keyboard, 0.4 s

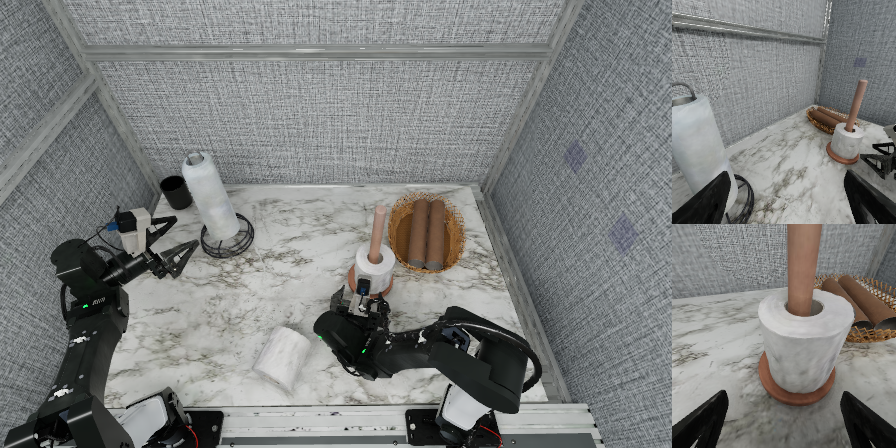R 63 788 404, 18 29 94, 98 3 -19, 90. L -325 574 436, 71 1 70, 70 -2 -71, 90. Camera 882, 0 78 62, 100 0 0

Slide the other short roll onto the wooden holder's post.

R> a22 r11 s13 k11 j4
